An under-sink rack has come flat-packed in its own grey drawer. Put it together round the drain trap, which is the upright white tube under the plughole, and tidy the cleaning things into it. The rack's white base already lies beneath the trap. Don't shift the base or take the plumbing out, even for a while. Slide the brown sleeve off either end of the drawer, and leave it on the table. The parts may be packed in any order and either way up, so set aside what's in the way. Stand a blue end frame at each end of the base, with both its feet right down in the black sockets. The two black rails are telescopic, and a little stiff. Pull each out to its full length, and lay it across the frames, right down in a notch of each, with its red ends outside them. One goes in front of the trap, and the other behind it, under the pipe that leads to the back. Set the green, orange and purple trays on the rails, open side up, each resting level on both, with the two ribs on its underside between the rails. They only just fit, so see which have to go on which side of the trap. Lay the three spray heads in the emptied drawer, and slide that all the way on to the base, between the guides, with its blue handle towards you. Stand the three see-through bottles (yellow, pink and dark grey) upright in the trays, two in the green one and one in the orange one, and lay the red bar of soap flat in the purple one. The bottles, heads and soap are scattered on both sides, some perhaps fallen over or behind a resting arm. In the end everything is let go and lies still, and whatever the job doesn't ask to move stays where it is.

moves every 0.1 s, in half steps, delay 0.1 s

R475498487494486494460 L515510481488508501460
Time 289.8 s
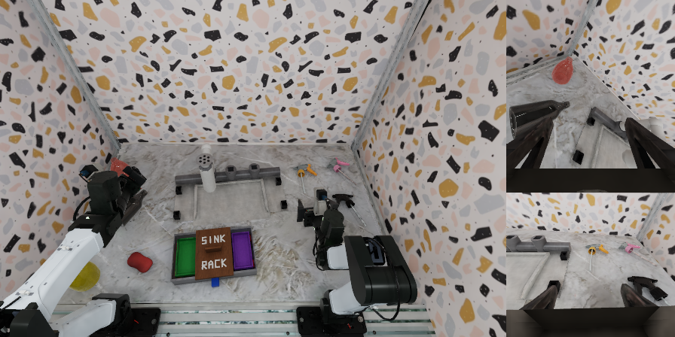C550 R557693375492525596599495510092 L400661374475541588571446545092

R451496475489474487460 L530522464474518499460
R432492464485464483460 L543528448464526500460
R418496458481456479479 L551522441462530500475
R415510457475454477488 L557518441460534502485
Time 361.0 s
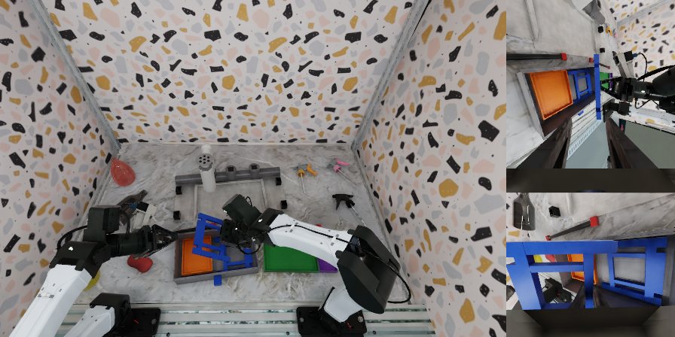C550 R479692335444581516582557500012 L446674328575555536560420496044

L519502525502484496500
L517500525506486498500
L515498523510490499500
L515498521510490499500
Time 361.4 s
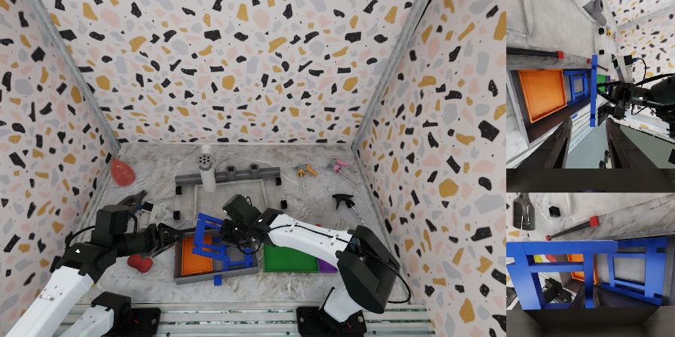C550 R479692335444581516582557500012 L450674329575555538558419503044

L515498519510492499500
L513500517510492499500
L507500516510494499500
L503498516510494499500
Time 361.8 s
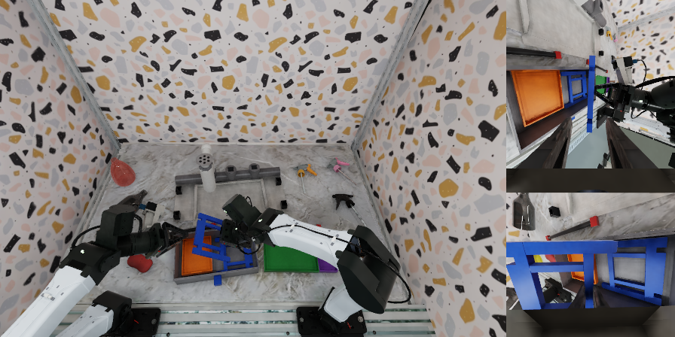C550 R479692335444581516582557500012 L453675330574555539558419504044

L501496514512496499500
L501496512512496499500
L501496510512498501500
L502498508508498502500
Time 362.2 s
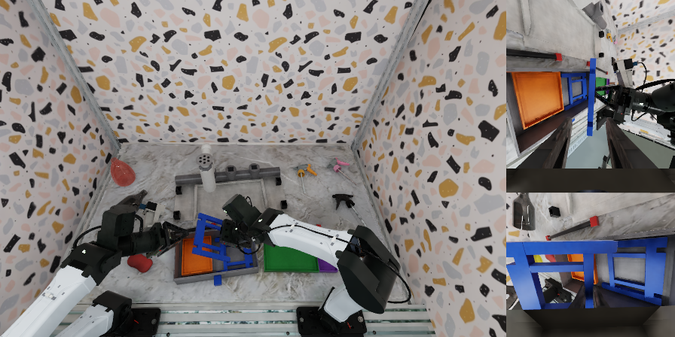C550 R479692335444581516582557500012 L453675331573555540558419504044

L502496508506500500500
L500498504
hold
hold
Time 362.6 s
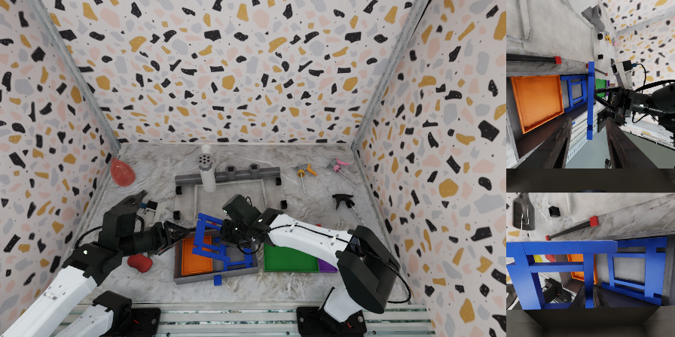C550 R479692335444581516582557500012 L453675332573554542558419502044

hold
hold
L518510507
L533520512
L539524518
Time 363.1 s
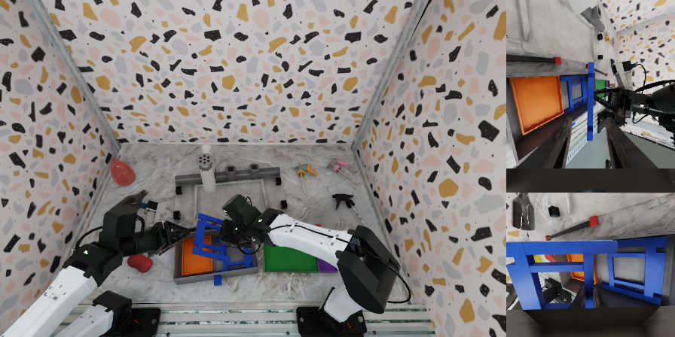C550 R479692335444581516582557500012 L454675332574553542558419501044

L533522524
L526512529502492500500
L521506525504492500500
L517500521506494498500
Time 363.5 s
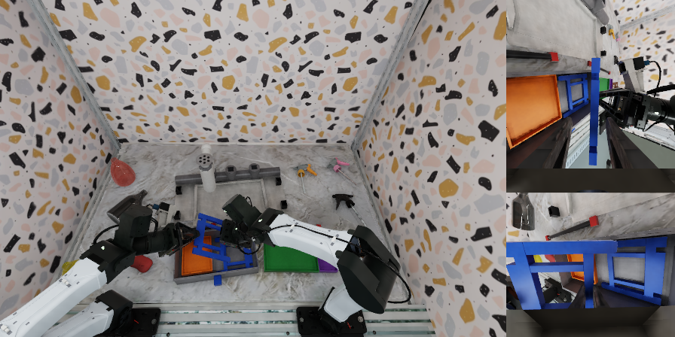C550 R479692335444581516582557500012 L460681334573555539560420502044

L513502519504494498500
L513508517
L515508515
L515508513
